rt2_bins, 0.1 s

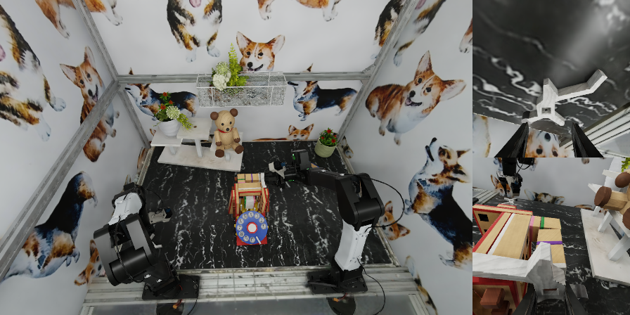R 386 -62 143, 4 97 -25, 99 0 17, 26. L 187 436 62, -12 15 -98, -86 -51 2, 43. Camera -130 71 884, 65 -2 -76, -3 -100 0

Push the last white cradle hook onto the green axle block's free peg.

0 128 128 128 128 128 128 255 128 128 128 128 128 128 133
